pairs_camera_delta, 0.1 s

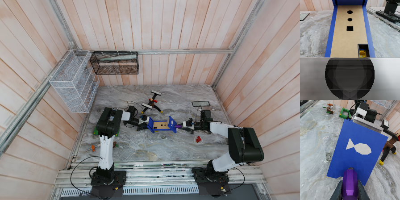R 206 183 866, -91 10 40, 4 -94 33, 22. L 1 201 945, 93 33 14, -18 76 -63, 20. Camera 880, 0 -63 -78

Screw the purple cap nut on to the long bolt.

R: position x=-4 y=+1 z=-2 rotation rx=-28.5 ry=+2.7 rz=+11.5 grip=-13 | L: position x=+2 y=+1 z=-1 rotation rx=+0.5 ry=+0.8 rz=+0.5 grip=-13
